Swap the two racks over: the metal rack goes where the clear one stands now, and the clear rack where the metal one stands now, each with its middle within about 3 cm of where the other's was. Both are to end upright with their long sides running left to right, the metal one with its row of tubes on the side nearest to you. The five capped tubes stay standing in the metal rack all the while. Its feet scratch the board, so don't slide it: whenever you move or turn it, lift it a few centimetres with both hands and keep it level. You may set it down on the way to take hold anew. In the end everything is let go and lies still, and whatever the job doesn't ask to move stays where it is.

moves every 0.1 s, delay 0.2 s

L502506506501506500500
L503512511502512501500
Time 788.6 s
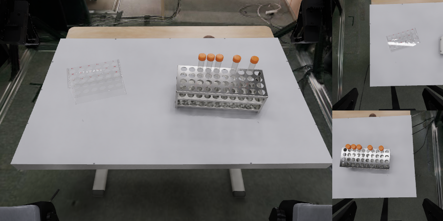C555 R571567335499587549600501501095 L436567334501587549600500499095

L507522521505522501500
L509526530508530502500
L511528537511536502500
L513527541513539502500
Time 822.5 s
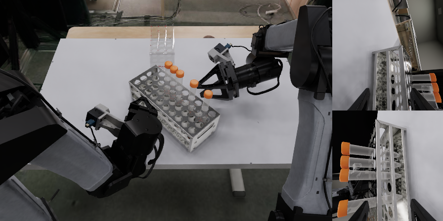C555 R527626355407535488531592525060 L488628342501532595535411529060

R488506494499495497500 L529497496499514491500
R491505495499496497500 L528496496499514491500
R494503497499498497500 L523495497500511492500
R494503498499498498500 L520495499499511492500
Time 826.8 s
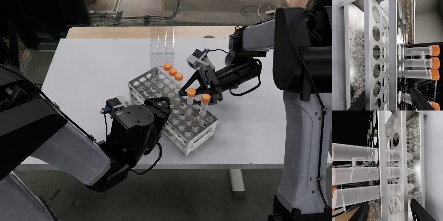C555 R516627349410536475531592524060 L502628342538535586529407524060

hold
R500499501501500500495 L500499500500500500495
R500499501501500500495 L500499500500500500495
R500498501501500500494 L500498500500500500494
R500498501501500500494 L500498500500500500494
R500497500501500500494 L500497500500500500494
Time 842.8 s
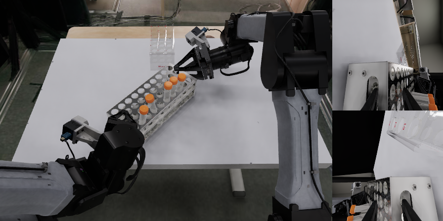C555 R512624372406531488527592528036 L478624332499536593530411535037

hold
R500499501500500500495 L500499500500500501495
R500499501500500500495 L500499500500500501495
R500498501500500500494 L500498500500500501494
R500498501500500500494 L500498500500500501494
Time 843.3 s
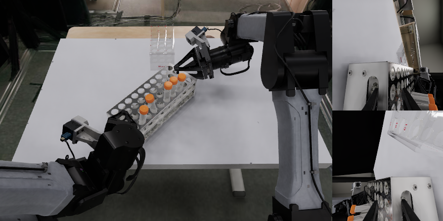C555 R512624372406531488527592528032 L477624332499536593530411535034

R500497501500500500494 L500497500500500501494
R500496501500500500494 L500496500500500500494
R500488501500500500494 L501486501501500500494
R501480501500500500494 L501478501501500499494
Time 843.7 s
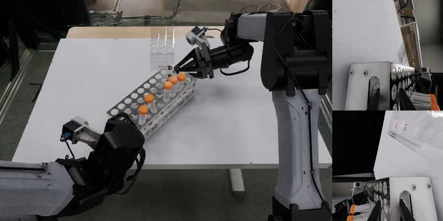C555 R512624372406531488527592528024 L477625332498537593531412535026

R500465501500501500494 L499464503501501500494
R499452501500502500494 L497456504500502501494
R496456500500504500494 L491466507499505502494
R494469501500507501495 L485479510498507503495
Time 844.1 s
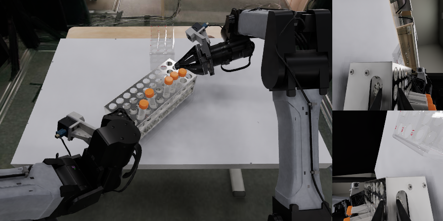C555 R512619372406531488527592528018 L477618332499535594529410533022

R491487501499508501495 L482495511497509505495
R489499501498508501507 L481504511496509506507
R486501502499508501500 L479507512497509505500
R485499503500508501500 L478507512498509505500
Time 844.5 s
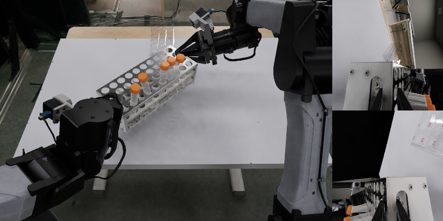C555 R511610373405532496530592527018 L473609335507533594529409530021

R484495504502509501500 L477504513499510505500
R484491506503510502500 L478501515500511504500
R483490505503511502500 L477500517501513504500
R482491507504512503500 L476498519502514503500
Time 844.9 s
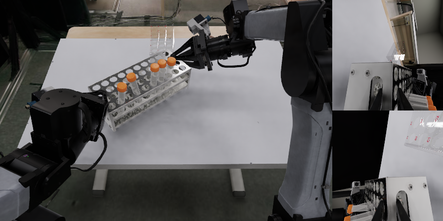C555 R508613372406534504534592520018 L465611339515537592532410531022

R481490508504513503500 L474497523503515503500
R481491513506516502500 L485485526507522500507
R481490516508519501500 L487474532511526499500
R480487517510520501500 L486470535513528499500
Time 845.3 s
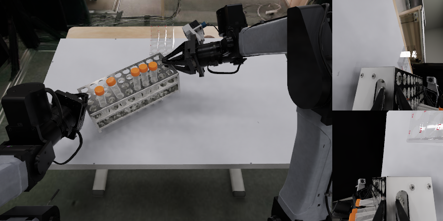C555 R502614369407535512536593512016 L452619343519546587535414537019

R485485518511517502500 L493468529513524500500
R484486517511517502500 L493468529514524500500
R482489515511519501500 L490471529512525500500
R484491513510516501500 L494478524510523499500
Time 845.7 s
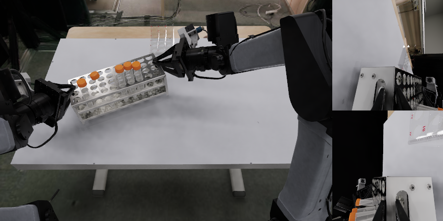C555 R496614370410536526538592506016 L443619351533545583539413531019

R481492512509518500500 L492480524509524498500
R480492510509519500500 L490481524508525498500
R484493510508517500500 L495482520507523497500
R484493509508517500500 L496483518507523497500
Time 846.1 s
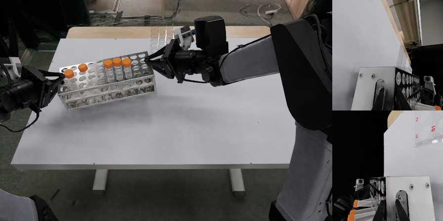C555 R490614371415536539540592502016 L435617360544542579543413522018

R483494508507517501500 L496485516506523496500
R483503508507518501500 L495494519505523495500
R485509508507517500500 L498501515505522495500
R490510508507513501500 L504502505504517494500
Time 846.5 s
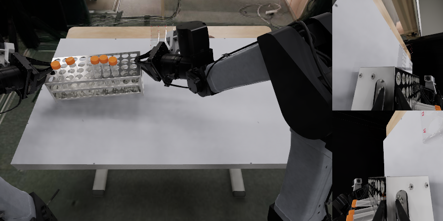C555 R484614371422536551541591498016 L427617368556541572547413514018

R495515509506509501500 L509506499503513494500
R499516510507507502500 L512505497503509494500
R501515511507506502500 L513504498504508494500
R501511511507506502500 L513501499504507493500
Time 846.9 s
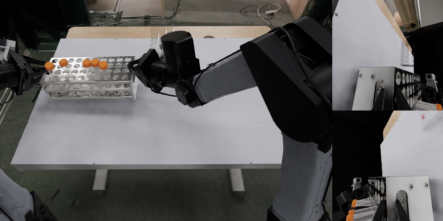C555 R480618369427538557542590495016 L423622371563541565548413508018

R501509510507505502500 L513499500504506493500
R501508510507505502500 L513498500504506493500
R500510508506504502500 L513501499504505493500
R500511507505504501500 L513503499503505493507
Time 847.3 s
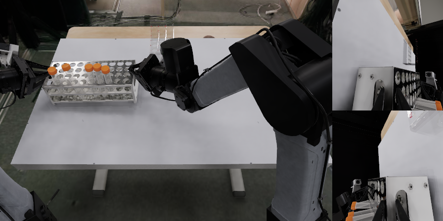C555 R480622370428537559542591495016 L423625371564541564549413507018

R501512506505504501500 L513506498502505493500
R500512505504503501500 L513506498500505493500
R500510504504503501500 L513506497500504493500
R500509503504503501500 L512506496499504494500
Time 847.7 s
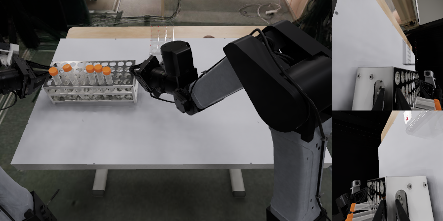C555 R480623371428535560541591496016 L424625372565539565549413504018

R500508503504502500500 L513506496498504494500
R500508503504502500500 L512506496498504494500
R500507503504502500500 L512506496498504494500
R500507503504502500500 L512506496498504494500
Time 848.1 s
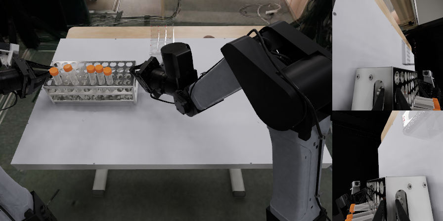C555 R480624372428535561541591496016 L424625372565538565548413502018

R499506502503502500500 L511506496498503495500
R498502502 L510506497497503496500
R498502501 L510506496497503496500
R498503500 L510506496497502496500
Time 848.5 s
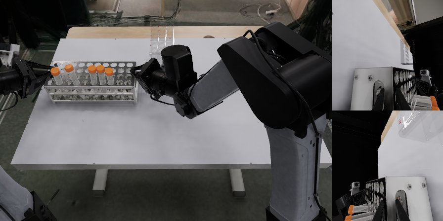C555 R480625372429533562540591497017 L424625372567536565547412501017

R499503499 L510506496497502496500
R499503499 L510506496497502496500
R499503498 L511506495496503496500
R499503498 L510506495496502496500
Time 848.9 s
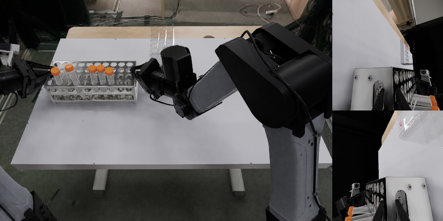C555 R480625373430532564540592498017 L424625372567536565547412500017

R501492503502500502514 L501493500500501498514
R504481508504501504508 L493481504503499499508
R507480509503500505505 L490480504504498499505
R510481510502500505500 L486478506506498500500
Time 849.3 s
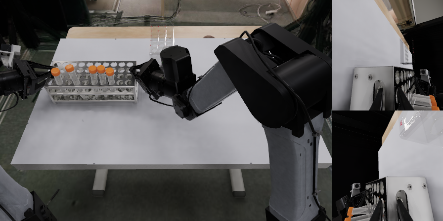C555 R480625373430532564540592498025 L425626372568536564545411502025

R515482511502499505505 L481478504507497500505
R521482514502499505505 L475477503507495501500
R527482519503502504505 L470478501508494502505
R529483520504504503500 L468479501508494504500
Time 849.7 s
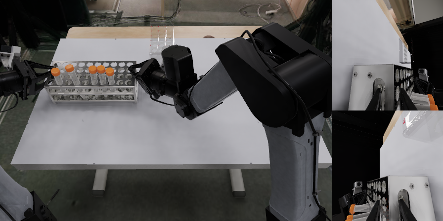C555 R481624373428531562539592499029 L424625371568535565544410503030

R531473518504504499505 L465471502508495504507
R533463515504502496500 L462463504508495504506
R527456515503501488511 L467459506507494504520
R518450517504501483510 L476462504506492503518
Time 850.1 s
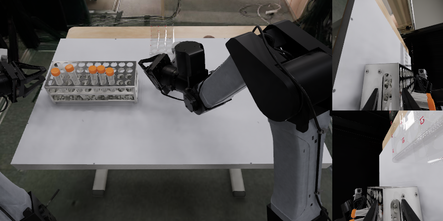C555 R488624377430531564539592498035 L416624370564534569544410504037

R510455518503500479514 L485466502504491502526
R511467516500501475510 L485462502505489503517
R514481511497503473514 L482460504506487504524
R517487507497503472510 L480462505506486505516
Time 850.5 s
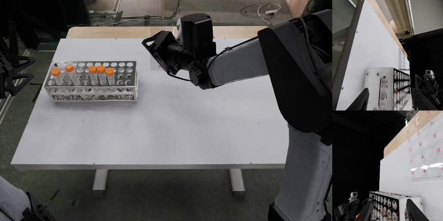C555 R492611383434537566552586504051 L412619370560533573543410506067

R519489505497503471514 L479466506505487505516
R521489506498504471509 L479469506505489506508
R522489506499504472513 L481473506505491506505
R522494506499504472509 L484476504505493506500
